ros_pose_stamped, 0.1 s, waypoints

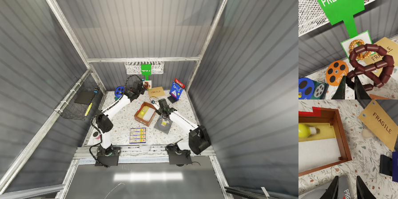R 346 -147 169, 66 25 -71, 65 -66 37, 30. L 500 13 317, 90 -14 -42, -29 -91 -31, 14. Camera -135 -67 901, 63 1 -78, -2 -100 -2
right_pose: {position: {x: 0.3465, y: -0.1474, z: 0.1692}, orientation: {x: 0.829, y: 0.411, z: 0.377, w: 0.038}}
right_gripper: {position: 0.0296}
left_pose: {position: {x: 0.5004, y: 0.0133, z: 0.3175}, orientation: {x: -0.814, y: 0.211, z: -0.538, w: 0.053}}
left_gripper: {position: 0.0135}

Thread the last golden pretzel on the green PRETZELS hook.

right_pose: {position: {x: 0.2726, y: -0.1955, z: 0.1259}, orientation: {x: 0.827, y: 0.479, z: 0.296, w: 0.013}}
left_pose: {position: {x: 0.5314, y: -0.0032, z: 0.2919}, orientation: {x: -0.816, y: 0.208, z: -0.537, w: 0.049}}
left_gripper: {position: 0.0000}
